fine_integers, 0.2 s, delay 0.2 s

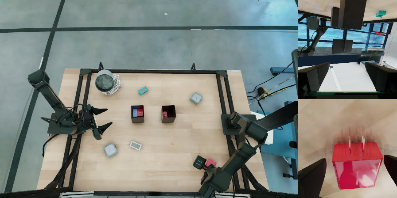R -238 -301 20, 29 -18 -94, 53 85 0, 69. L -10 243 181, 40 -92 -6, 91 40 -14, 80. Camera -302 38 1056, 41 -1 -91, 0 -100 1
-23756,-30081,2019,7752,26937,-1372,6949,-1023,24275,18109,8451,15021,-9839,7980

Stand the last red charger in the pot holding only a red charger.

-23762,-30068,1996,7745,26920,-1373,400,-1030,24270,18136,8445,15023,-9845,7980
